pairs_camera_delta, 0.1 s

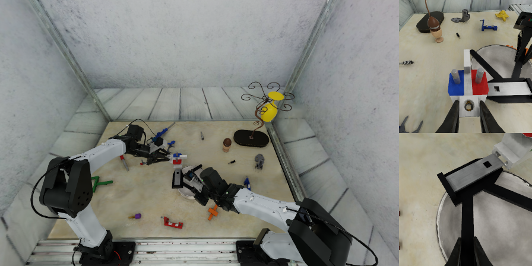R -25 260 718, -60 21 77, 50 -65 57, 15. L -154 115 758, 88 29 38, 4 75 -66, 21. Camera 792, 0 -66 -75

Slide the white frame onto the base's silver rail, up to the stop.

R: position x=+0 y=+0 z=+0 rotation rx=+0.1 ry=+0.0 rz=-0.1 grip=-15 | L: position x=+1 y=+1 z=-1 rotation rx=+0.0 ry=+0.0 rz=+0.1 grip=-21
